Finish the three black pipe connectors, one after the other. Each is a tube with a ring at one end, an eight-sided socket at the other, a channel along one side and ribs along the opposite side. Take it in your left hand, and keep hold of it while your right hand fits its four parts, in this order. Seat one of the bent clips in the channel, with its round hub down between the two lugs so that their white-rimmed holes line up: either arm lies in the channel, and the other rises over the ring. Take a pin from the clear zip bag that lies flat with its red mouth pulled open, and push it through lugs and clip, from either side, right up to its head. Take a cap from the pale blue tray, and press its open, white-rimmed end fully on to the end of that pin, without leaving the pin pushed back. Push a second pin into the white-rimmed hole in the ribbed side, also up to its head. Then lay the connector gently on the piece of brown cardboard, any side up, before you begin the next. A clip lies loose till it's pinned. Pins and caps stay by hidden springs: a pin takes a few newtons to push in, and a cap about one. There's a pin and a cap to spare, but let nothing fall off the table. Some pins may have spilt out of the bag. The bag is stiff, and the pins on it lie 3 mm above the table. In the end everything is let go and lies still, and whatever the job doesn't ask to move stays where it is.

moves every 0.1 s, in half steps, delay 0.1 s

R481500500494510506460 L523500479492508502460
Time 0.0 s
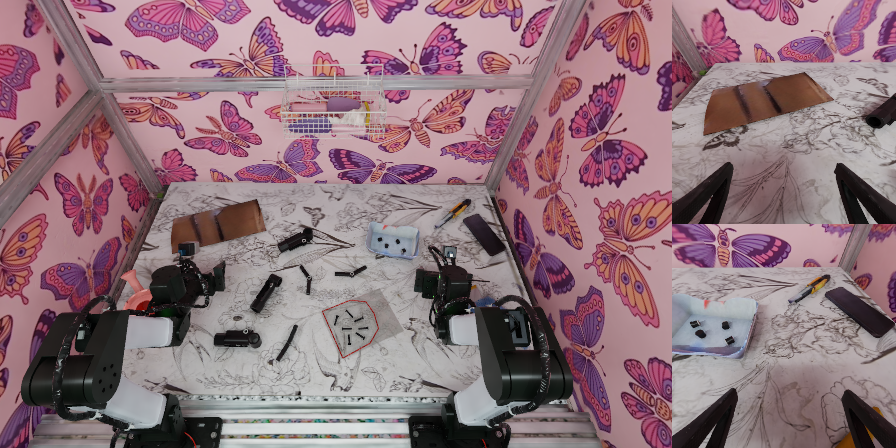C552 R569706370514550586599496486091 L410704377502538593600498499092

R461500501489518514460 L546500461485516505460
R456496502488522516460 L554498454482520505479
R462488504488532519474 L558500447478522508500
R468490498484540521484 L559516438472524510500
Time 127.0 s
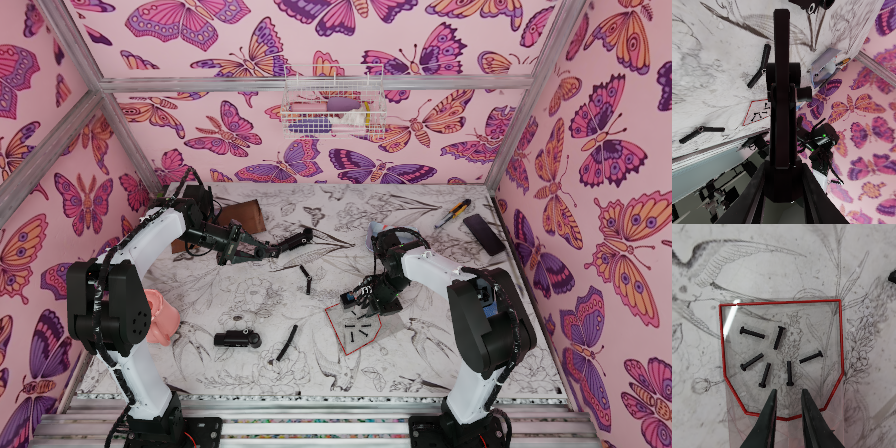C552 R518710346462592490464496593020 L457677366582557498542442569030

R493496500
R494496498
R493506500496496502500
R490514501494494501500
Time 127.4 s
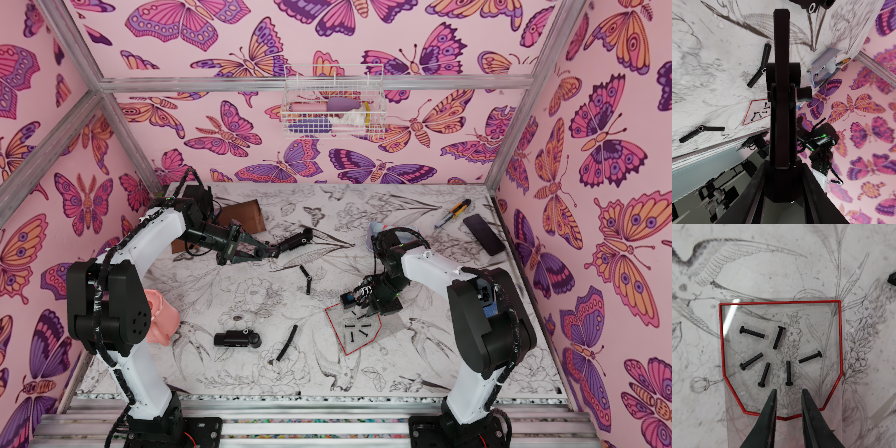C552 R518710346462592490463495593020 L457677366582557498542442570030

R491520499491494499500
R493520496491494499500
R494516494492494497500
R495514492492496497500
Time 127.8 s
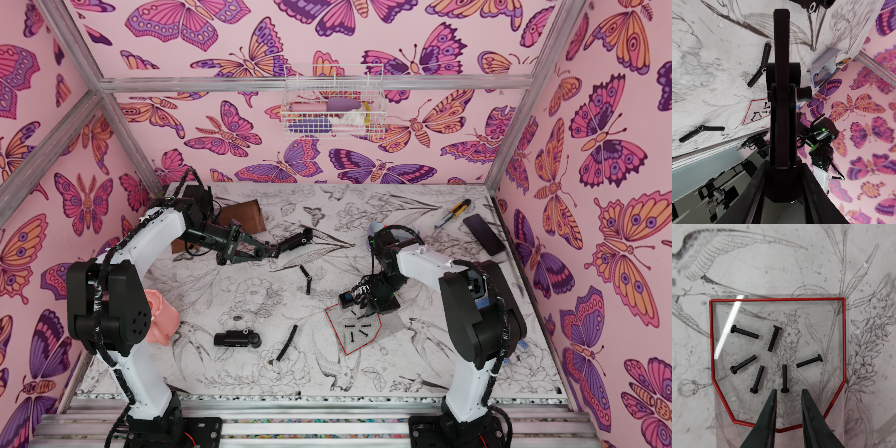C552 R517713347464592487461498592020 L457677366582557498542442570030

R497516491492496497500
R499514490492496497500
R499510490494498498500
R499504490
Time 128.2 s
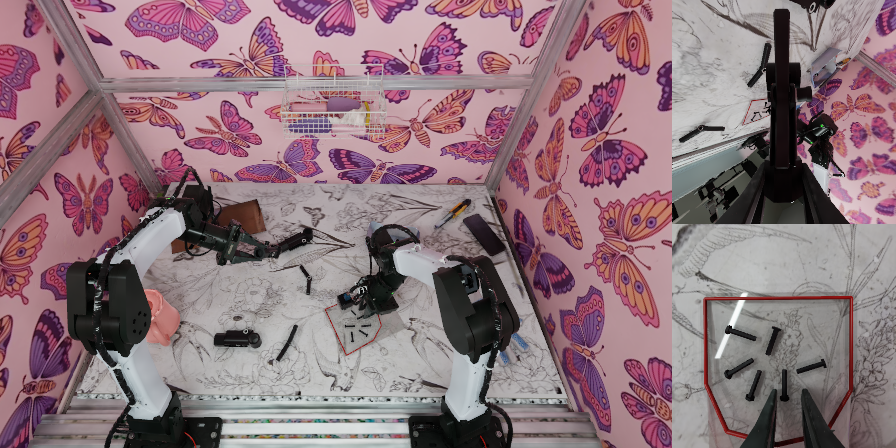C552 R517715348465592484460501592020 L457677366582557498542442570030

R499500490
R499500490
R499500490
R499500490
R501500491
R500500493
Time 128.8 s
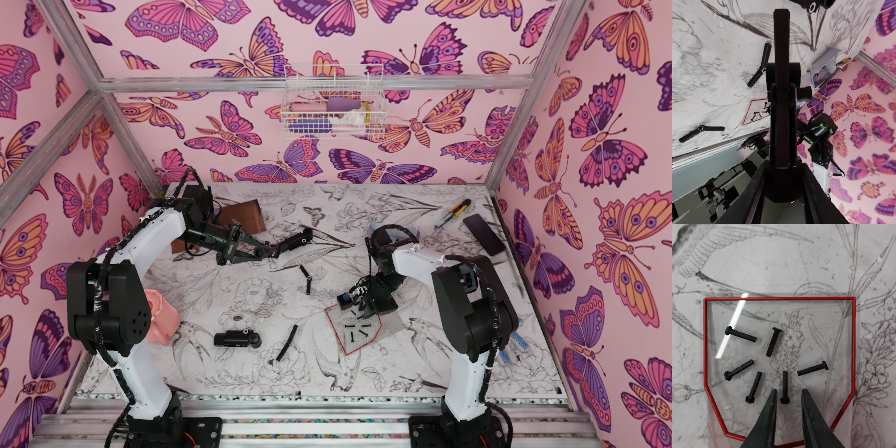C552 R517716347465592483460501592020 L457677366582557498542442570030

R502500494
R500500496
R500500496
R500500496
R500500496
R500500496
R500500496
hold
R502504497498498499500
R502508497
R502506497
R502506497
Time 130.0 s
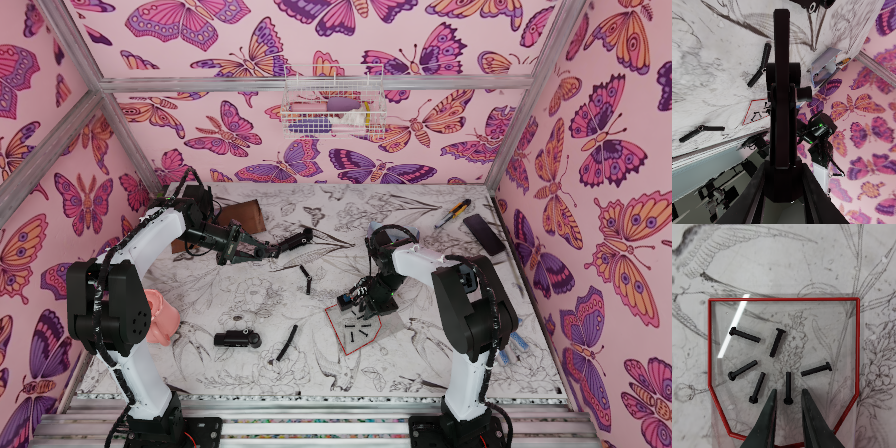C552 R517716347465592482460502591020 L457677366582557498542442570030

R502506497
R502506497
R502506497
R502506497
R502506497
R502506497
R501506498
R503504499
hold
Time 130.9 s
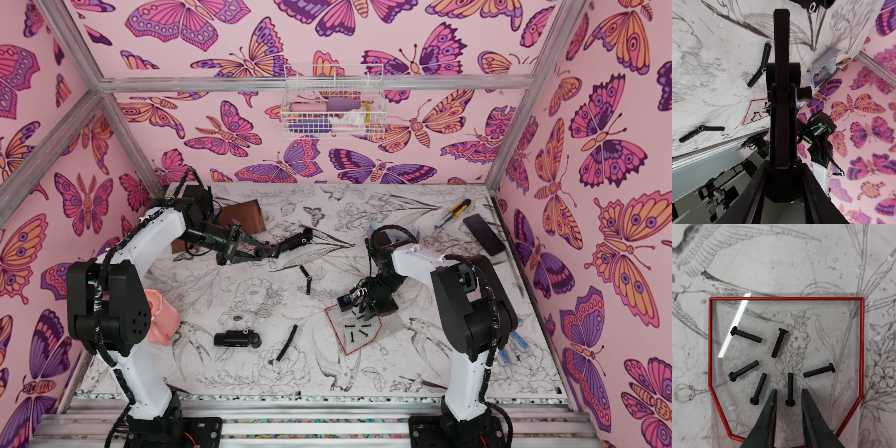C552 R517716346466592482459503591020 L457677366582557498542442570030

hold
R502502501499500497481
R502502501499502497481
R502502501499502497494
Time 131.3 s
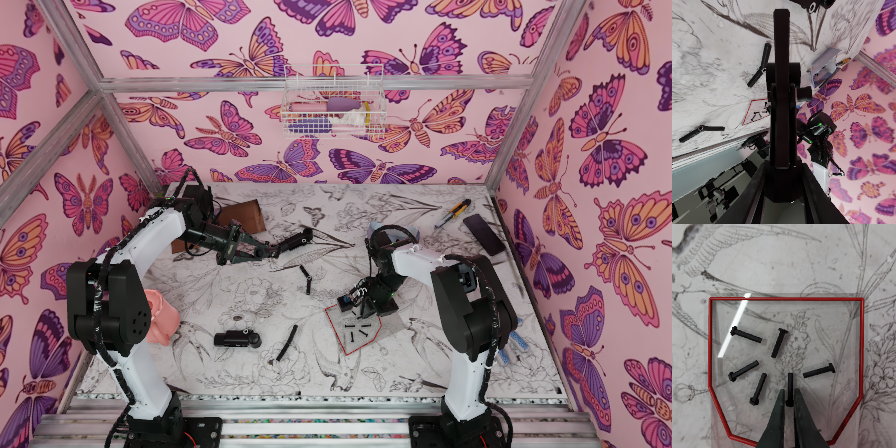C552 R517716346466592482459503591007 L457677366582557498542442570030

R502502501499502497495
R502502501499500497495
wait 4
R502472501 L524502499500504500490
R502442501 L547504497501510503490
R501426503 L558506499501512503490
R488410511495514504495 L576508496501514503490
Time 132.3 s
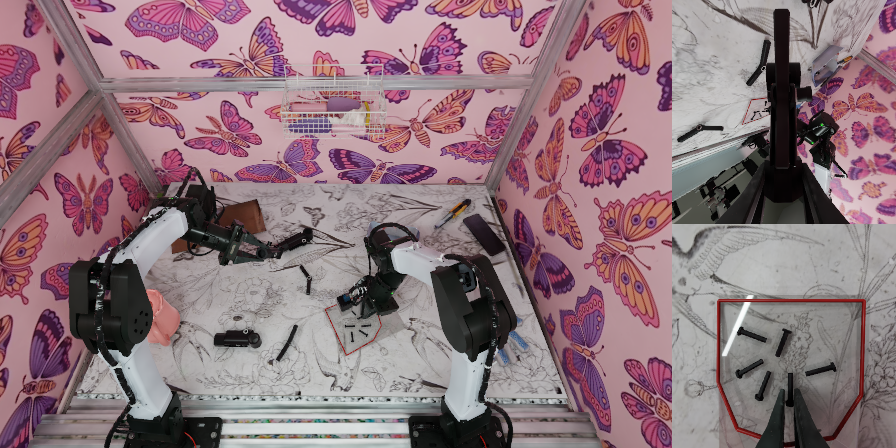C552 R517714346467592479458505591007 L460677365582557496544442569030

R479402515488524507495 L579510499500514504490
R480418513490522508495 L558508502500510504490
R469434511482530513495 L533508504500504504490
R465454506474536514495 L508506505
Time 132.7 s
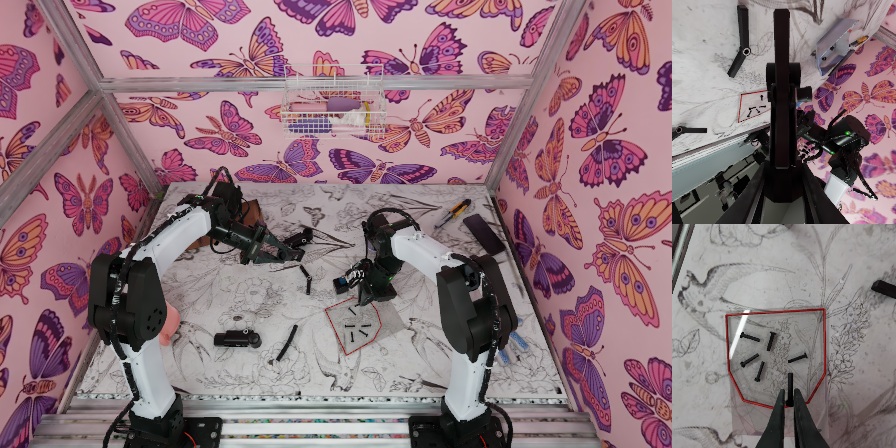C552 R515704349466592479465508593007 L471677364581557488550442564030

R455458514469544516495 L498506506498496506490
R450460523468546517495 L498506506501496506490
R449460524466548516495 L498506506501498506490
R446458525466550519495 L498508503501498506490
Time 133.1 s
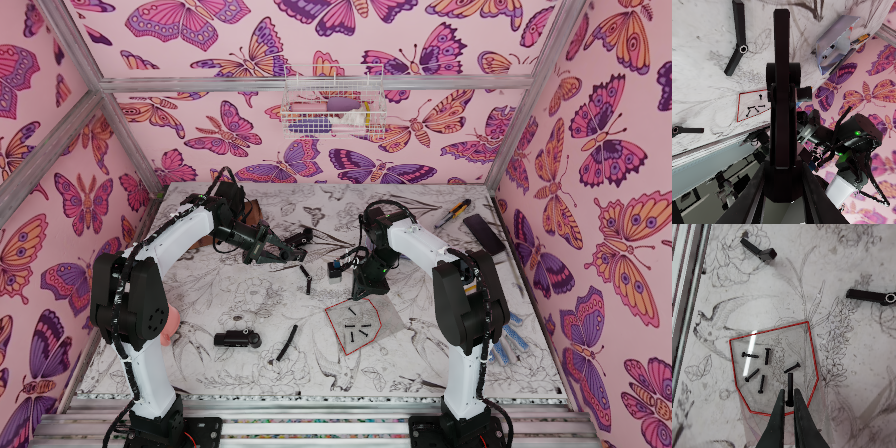C552 R510700351458587474482520596007 L472677364581557488550442564030

R446456525466550519495 L498508503501498506490
R446456525466550519495 L498508503501498506490
R445456526466550519495 L498508503501498506490
R444454528465550521495 L498508503501498506490
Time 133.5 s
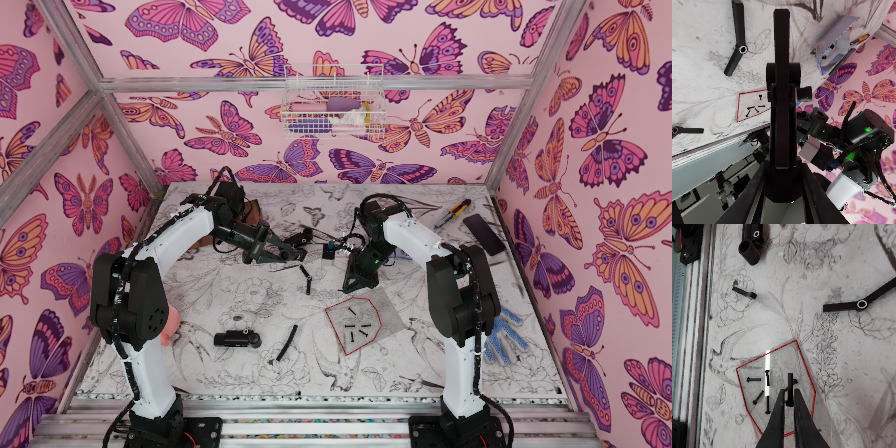C552 R505698354449581472504535594007 L472677364581557488550442564030

R442454532465548521495 L498508503501498506490
R440454538470548521495 L498508503
R438454541472550522495 L499506502
R437452543472550522495
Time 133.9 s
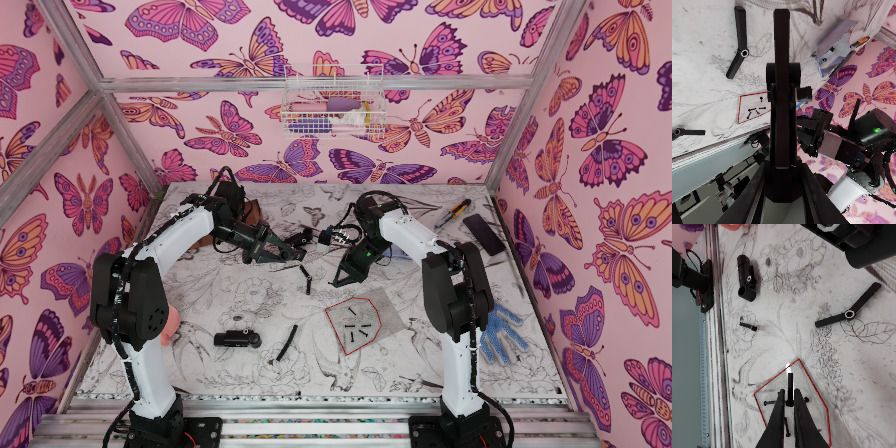C552 R499695356440575471521550584007 L472678364581558488551442564030

R436456547483540520495
R441464548491528518495
R446468546499520516495
R461470539502514516495
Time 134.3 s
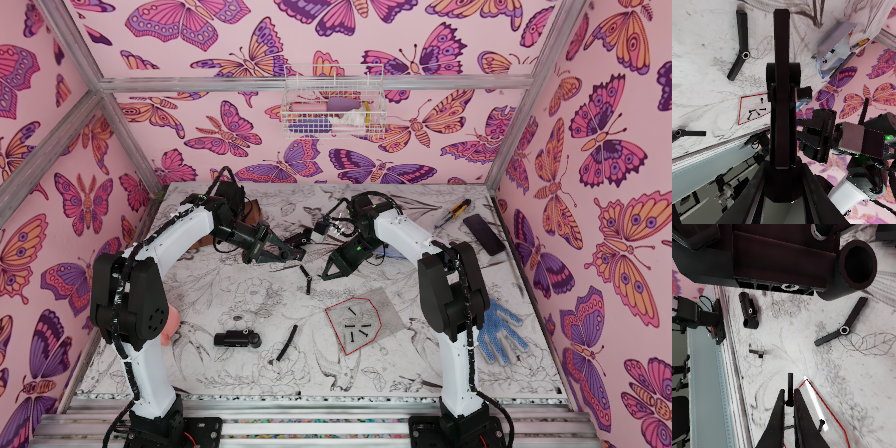C552 R491693359432569474536561570007 L472678364580559489551443564030

R467472536506510513495
R469470533509506513495
R469472533511504512495
R469474530511502512495
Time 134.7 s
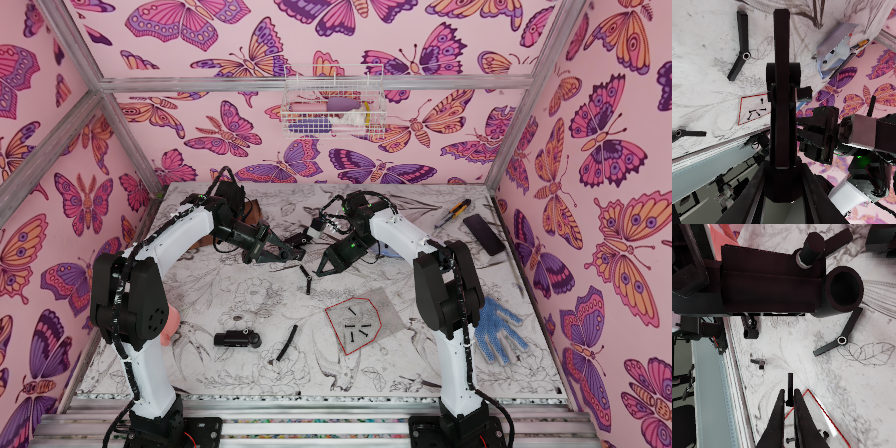C552 R488693362431568476539563567007 L472678365580559489551443564030

R469476533511502512495
R471476534512502510495
R476476530512502510495
R481474526512502510495
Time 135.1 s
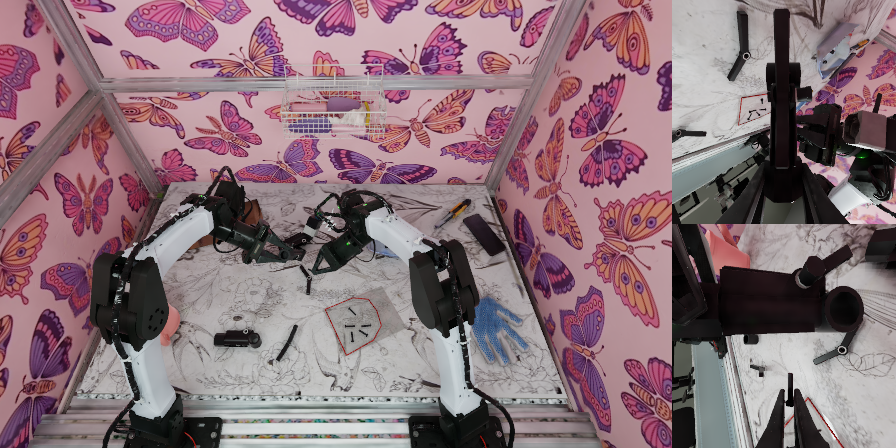C552 R485693363430568476539563567007 L472678365580559489551443564030

R485474524511502509495
R488476523511500509495
R488476523512500510495
R490476520511500509495
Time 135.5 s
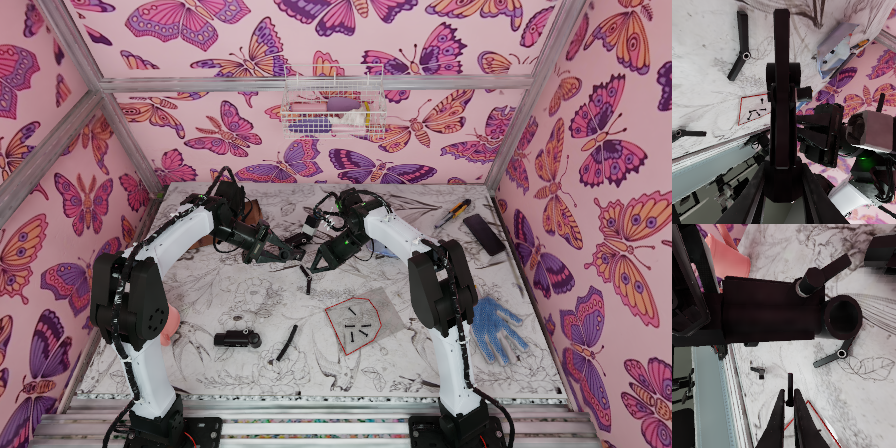C552 R485693364430568477539563567007 L472678365580559489551443564030

R490478520511500509495
R491478518511500509495
R490476520511500509495
R490476520511500509495
R490478520511500509495
R490478520511500509495
R490478520511500509495
R490478520511500509495
R490476520511500509495
R484470521512502510495
R478466519510502511495
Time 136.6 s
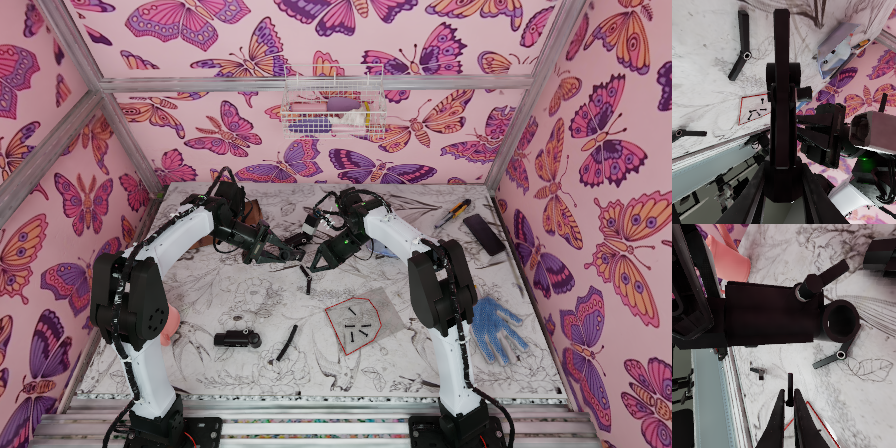C552 R484692364430567477539563567007 L472678364580559489551443565030

R479468518510502511495
R482470517508502510495
R486476515508502510495
R489476514509502508495
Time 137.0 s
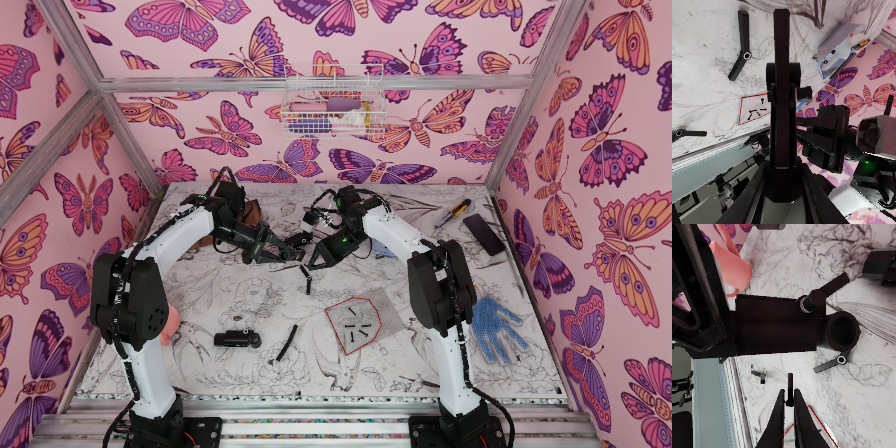C552 R483691365429567478539563567007 L472678364580559489551443565030

R490478512509500508495
R491478511507500507495
R491478511507500507495
R491478511507500507495
R492478512507500507495
R492478512507500507495
R491478511507500507495
R492480509507500507495
R492480509507500507495
R492480509507500507495
R492480509507500507495
R492480509507500507495
R492480509507500507495
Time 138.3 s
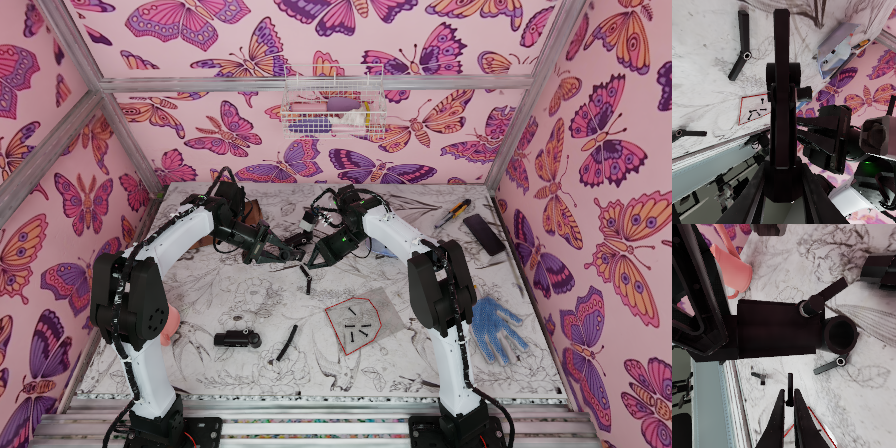C552 R483691366429567479539562568007 L472678364580559489551443565030

R493482507506500506495
R495482504504500505495
R496484502504500505495
R496484502504500505495
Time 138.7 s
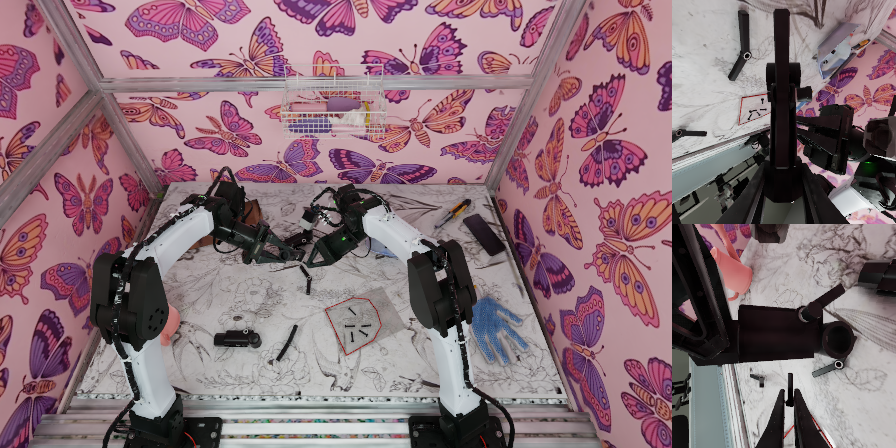C552 R482691367428567480538562569007 L472678364580559489551443565030

R496484502
R497484501
R498484499
R498484499
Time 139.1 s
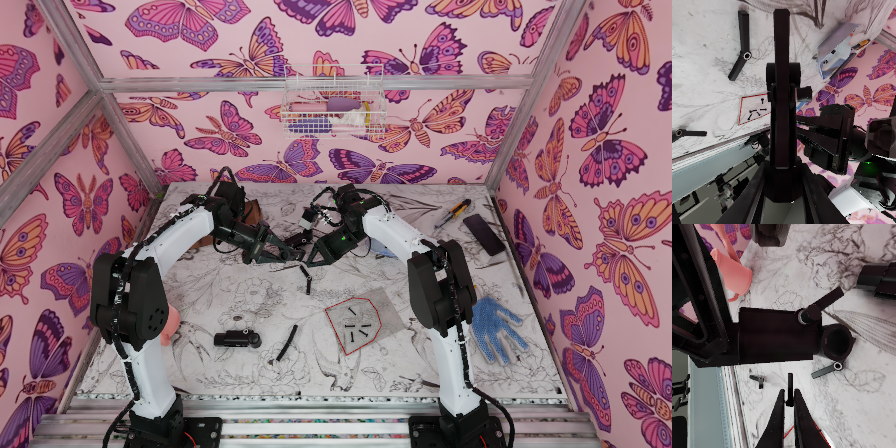C552 R482690367428566481538562569007 L472678364580559489551443565030

R498484499
R498484499
R498484499
R498484499
R498486499
R498486499
R500488500
R501488498
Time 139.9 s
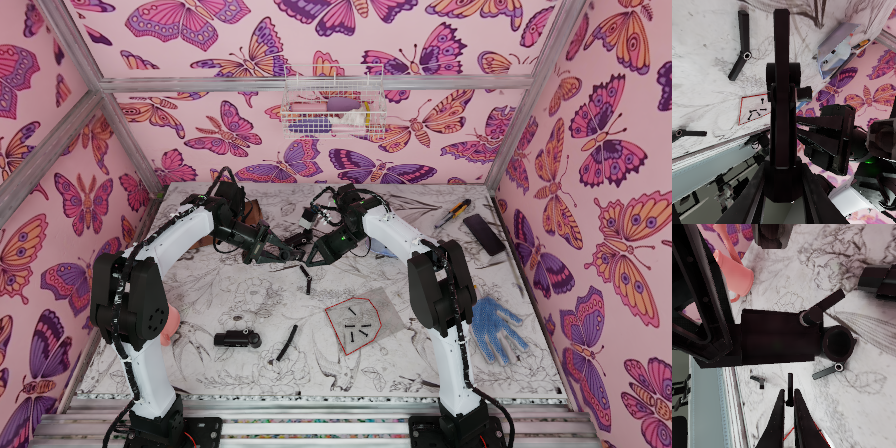C552 R482690367427566481538562569007 L472678364580559489551443565030

R501488498
R501488498
R501488498
R501488498
R501490498
R501496498
hold
R501506498
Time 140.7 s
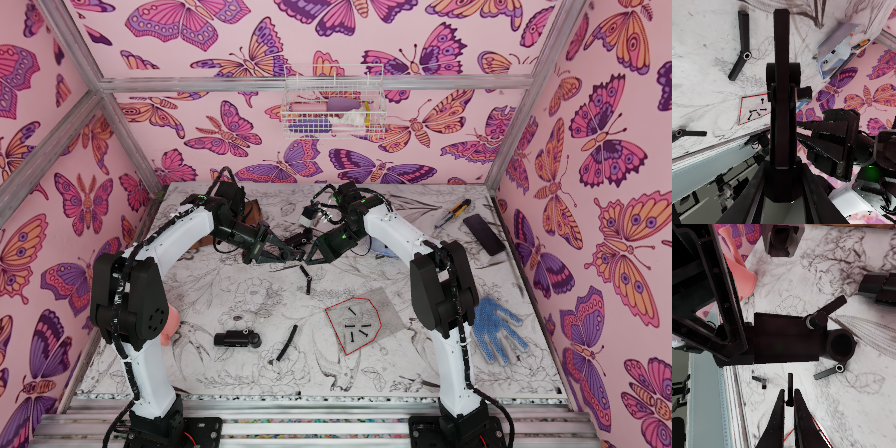C552 R482688367426565482537561570007 L472678364580559489551443565030

R501506498
R499504502
R495502504
R495502504
R495502504
R495502504
R497502505
R497502505
R496502507
R496502507
R497502505
R497502505
R497502505
R497502505
R497502505
R497502505
R498506503
R500512500
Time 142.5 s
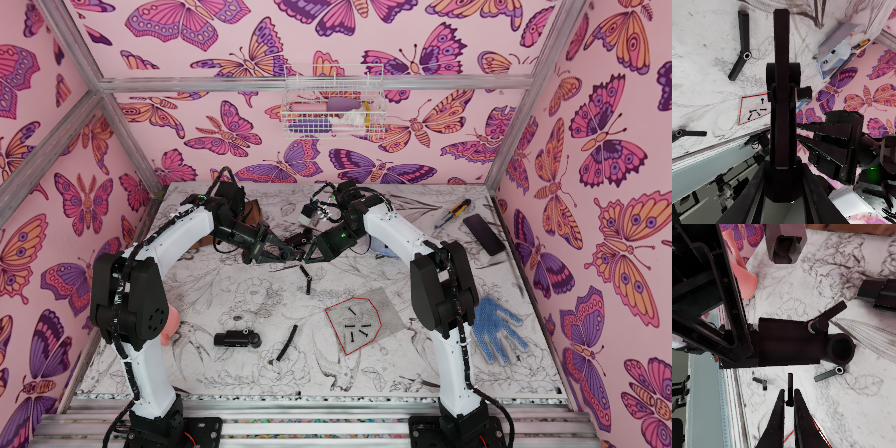C552 R481686368426565483537561571007 L472678364580559489551443565030

R499516497
R499516497
R499516497
R501518498
R501518498
R501518498
R501518498
R501518498
R501516498
R501516498
R501514498
R501512498
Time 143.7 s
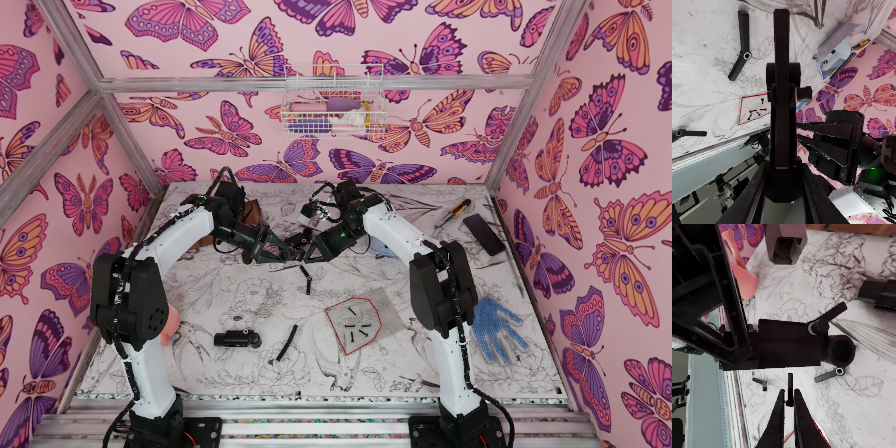C552 R481687368426565482537561571007 L472678364580559489551443565030

R501510498
R501510498
R501508498
R501508498
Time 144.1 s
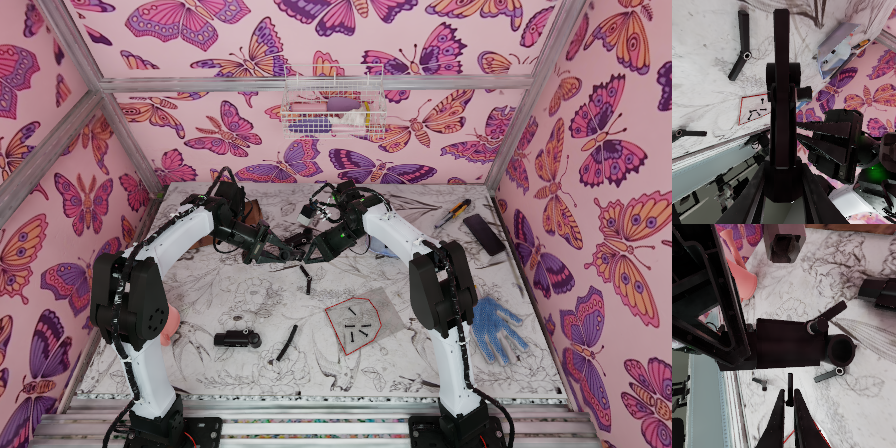C552 R481687368426565482537561570007 L472678364580559489551443565030

R501508498
R501508498
R501508498
R501506498
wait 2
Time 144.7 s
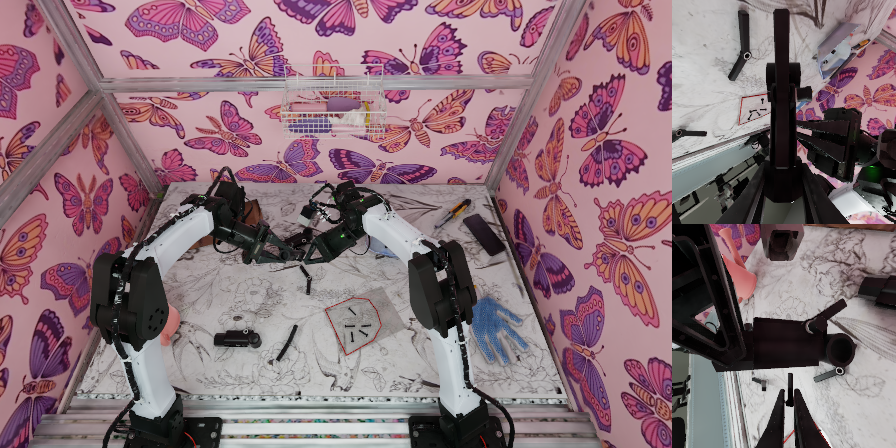C552 R481688368426565482537561570007 L472678364580559489551443565030

hold
R499502502
R496504502
R496502502
R498498503
R498494503
R500492504
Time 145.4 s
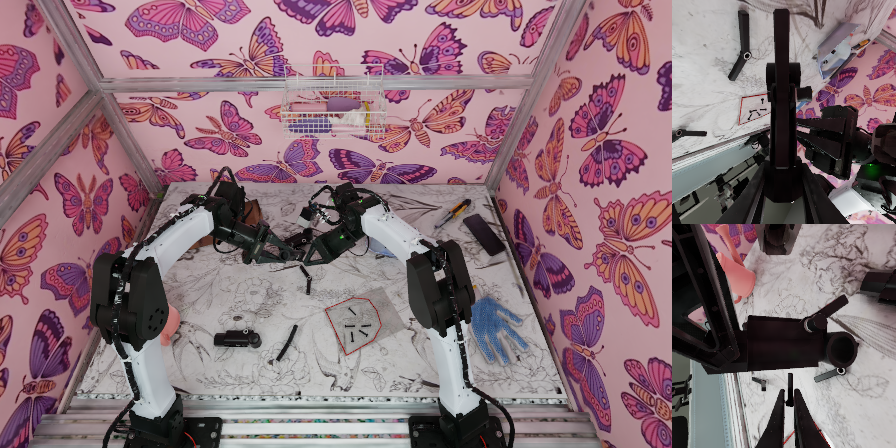C552 R481689367427565481537562569007 L472678364580559489551443565030

R500492504
R500492504
R500492504
R500492504
R500492504
R500492504
R500494504
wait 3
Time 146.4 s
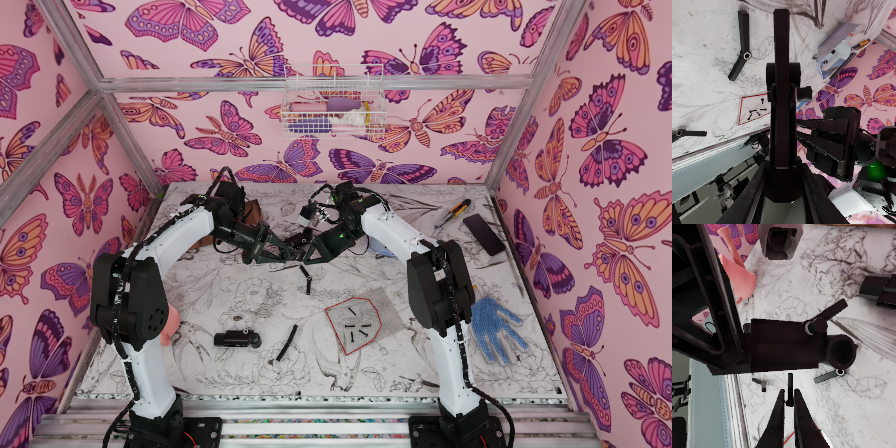C552 R480688368427565481537562569007 L472678364580559489551443565030

R499498502
R498500503
hold
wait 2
R500504500
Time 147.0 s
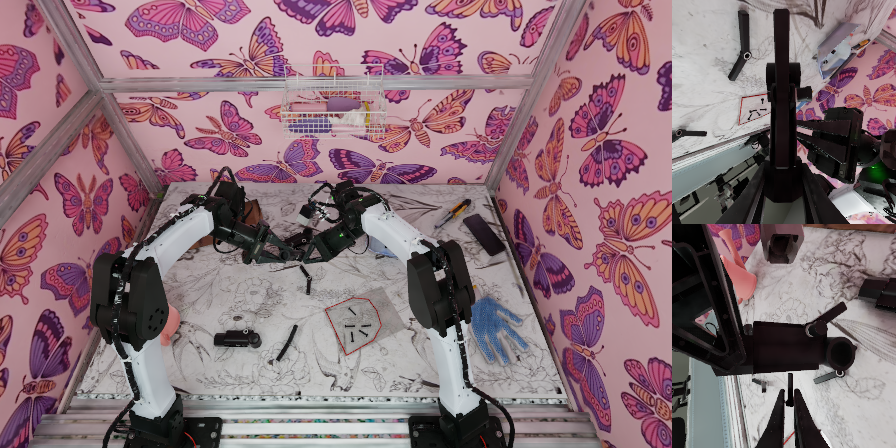C552 R480688368426565482537561570007 L472678364580559489551443565030

hold
hold
hold
R497502501
R496504502
R496502502
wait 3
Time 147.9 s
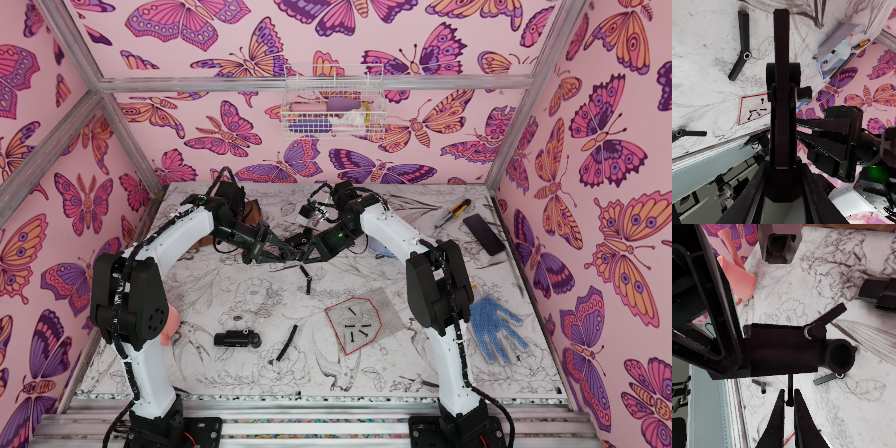C552 R480688368426565481537562570007 L472678364580559489551443565030

L504500498
L505500496500502500490
L509500494
L512498493500504500490
L510498492
L508498495
L504498498
L504498498
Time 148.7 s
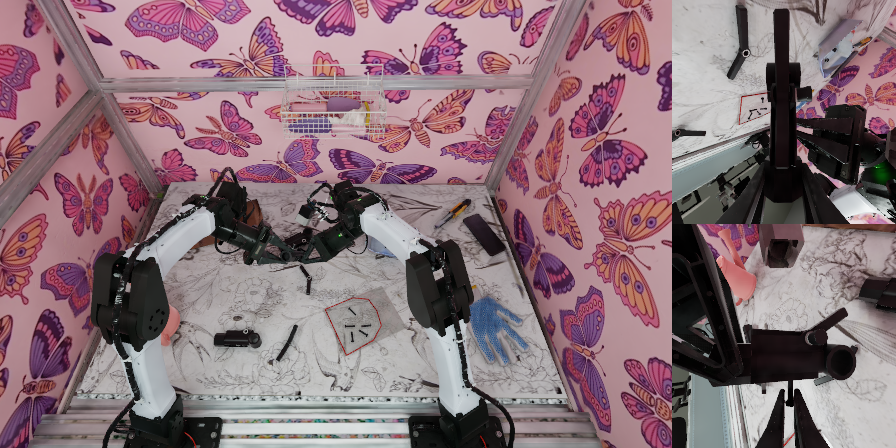C552 R480688368426565481537562570007 L473678364580559488552443564030

L504498498
L504498498
L504498498
L504498498
L504498498
L504498498
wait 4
L506498499
L510498495500502500490
L509498494
L510498492497504501490
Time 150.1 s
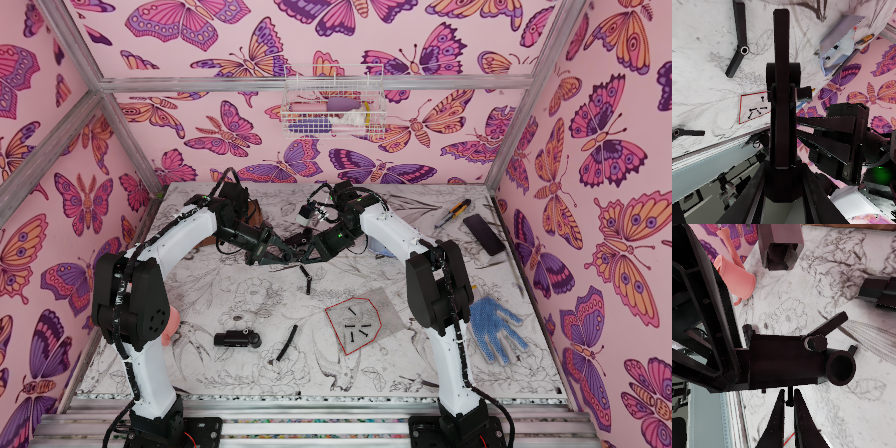C552 R480688368427565481537562569007 L473678363580559487552443563030

L515498488
L515498491
L514496493
L510496495
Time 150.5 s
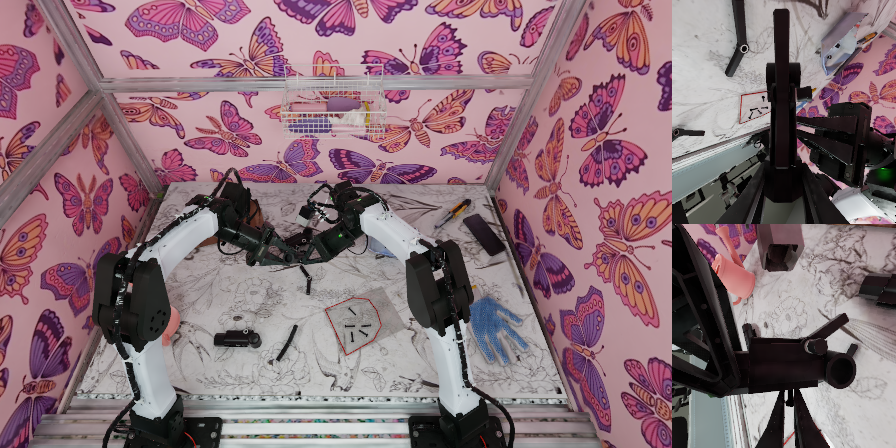C552 R480689368427566481538562569007 L474679362579559486553443563030

L509496497
L509496497
L509496497
L509496497
L509496497
L509496497
L508496495
L507496497
L507496497
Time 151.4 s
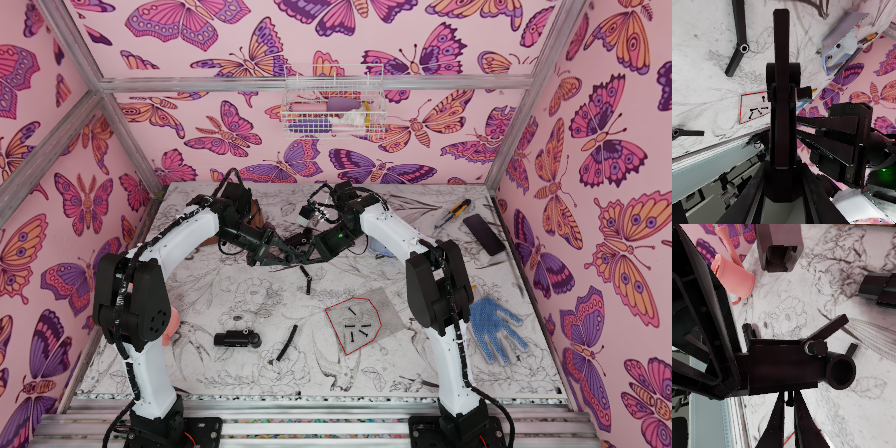C552 R480689368427566481538562569007 L474679362579560487553444563030

L507496497
L507496497
R505504496497500501515 L500498504504500500490
R512510489493500496515 L493500515508498503490
R512510489493500496511 L493500515506498502490
R512512489492500495500 L492498509
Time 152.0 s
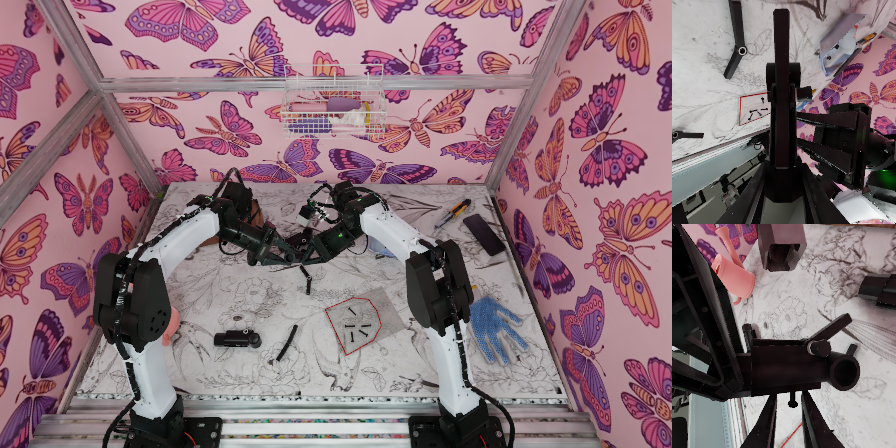C552 R480689368427566481538562569020 L475679363579560487554443562030

R510514488492500495500 L475498520503492502490
R508514488492500495500 L463500528503488502490
R508516488492500495500 L452500534503486502490
R509518487492500495500 L448500536503484502490
R508516484490500494500 L456500531503486502490
R506510487493500496500 L464498522500490500490
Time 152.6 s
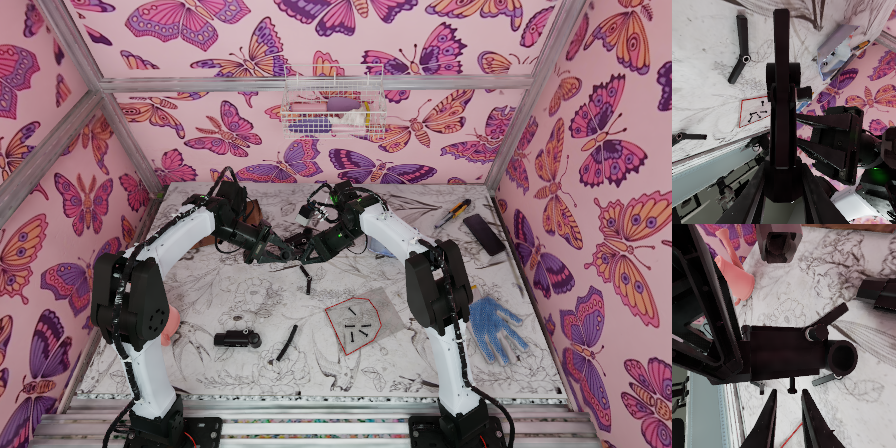C552 R480689369426565482537561570020 L472679365579560490551443564030

R502508489494500498500 L470498514498492499490
R499504490496498500500 L468496513497492498490
R500506488 L470496514497492498490
R503506485492498497500 L479498510498494499490
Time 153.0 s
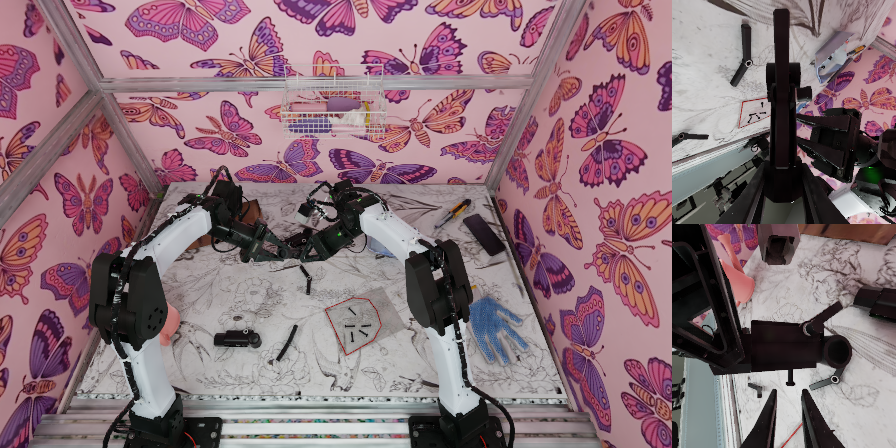C552 R479688370426565484536560572020 L470679366580560491550443565030

R504508483491500496500 L488498507
R506506483491500496500 L495498504501498498490
R507508481491500496500 L490500505
R509508479489500495500 L490500505
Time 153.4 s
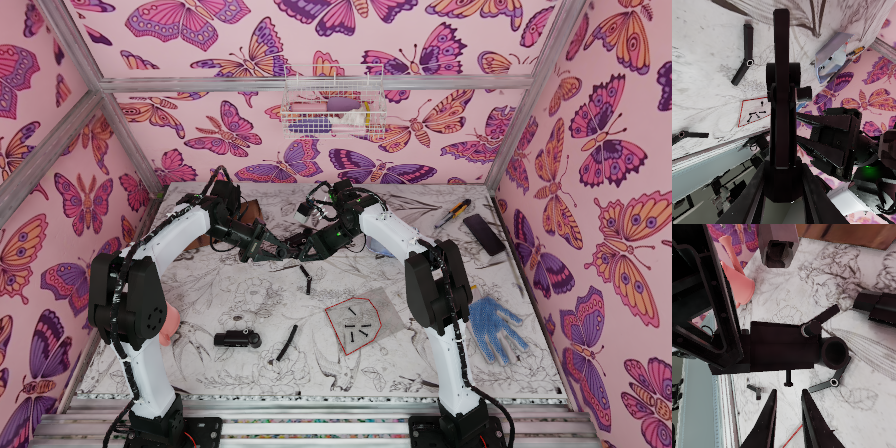C552 R478688371425564485536559572020 L470678366580559491549443566030

R509508479489500495500 L488500504
R510510478487500494500 L487500506
R510510478487500494500 L487502506
R510510478487500494500 L487502506
R510510478489500495500 L487502506
R510510478489498495500 L487502506
R510510478489498495500 L487502506
R510510478489498495500 L487502506
R510510478489498495500 L491502503
R510510478489498495500 L491502503
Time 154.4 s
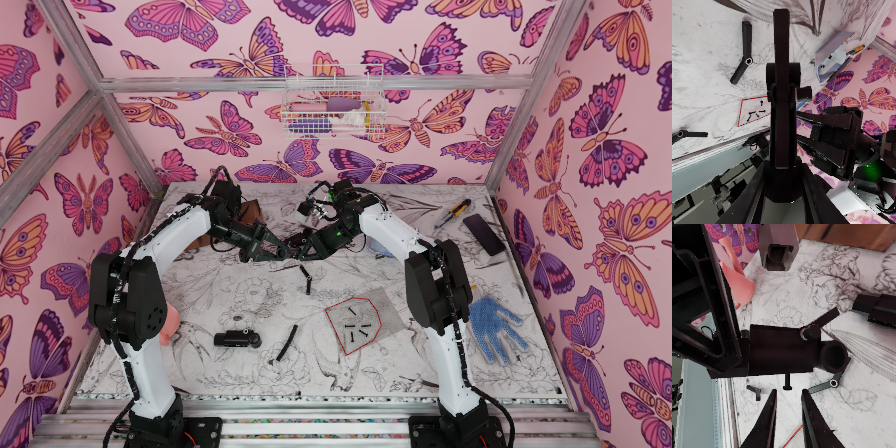C552 R478688371425564485536559573020 L470678366580559491549443566030

R507508481491500496500 L492502502
R507506485492500497500
R504504491
R502500494
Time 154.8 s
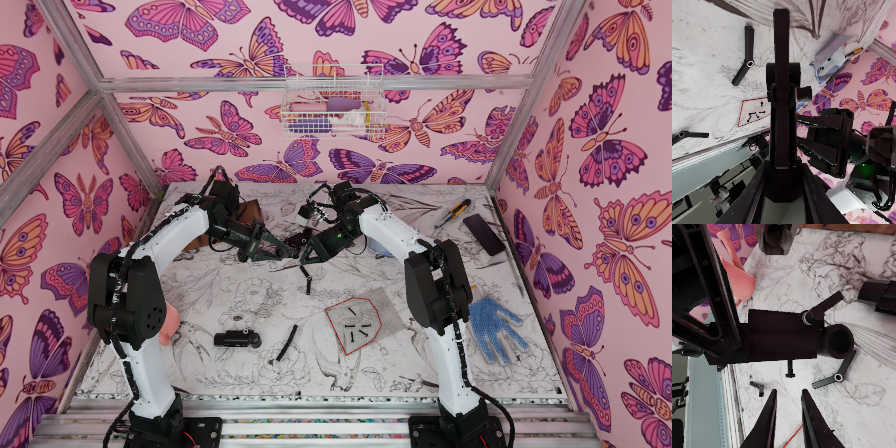C552 R479689369426565482537561570020 L469678367580559492548443567030

R502500497
R502500497
R502500497
hold
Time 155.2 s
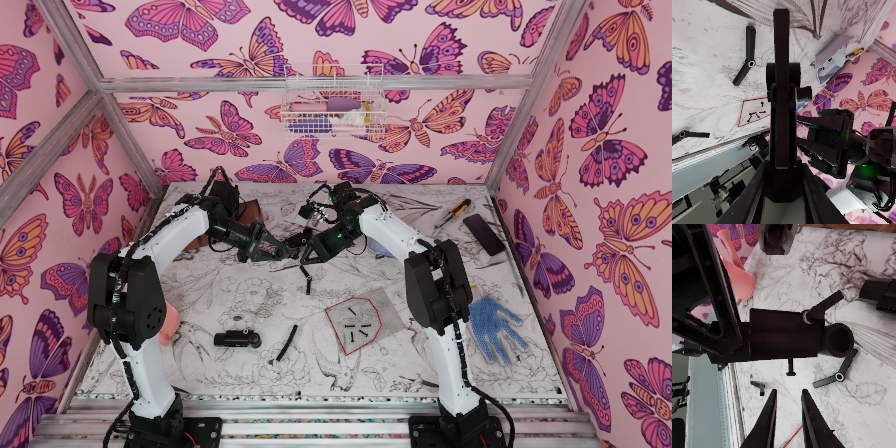C552 R479689369426565482537562570020 L469679366580559491548444567030

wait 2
R501500498500500500480 L515498491500506500490
R501498498500500500480 L531496482500510500490
R500498500500500500494 L537496476500512500490
L541496474500514500490
